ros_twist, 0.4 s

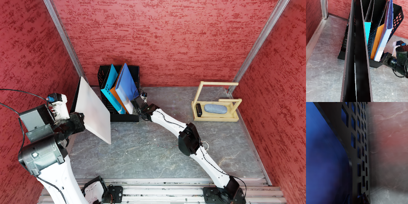R 490 150 73, 64 26 -72, 3 -95 -31, 10. L 212 349 398, 82 0 -58, 18 -95 26, 19. Camera -110 66 895, 63 -1 -78, 0 -100 2

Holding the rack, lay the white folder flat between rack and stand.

right_twist: {linear: {x: 0.000, y: 0.000, z: 0.000}, angular: {x: 0.00, y: 0.00, z: 0.01}}
right_gripper: {position: 0.000}
left_twist: {linear: {x: -0.017, y: -0.004, z: 0.002}, angular: {x: 0.00, y: -0.01, z: 0.01}}
left_gripper: {position: 0.000}
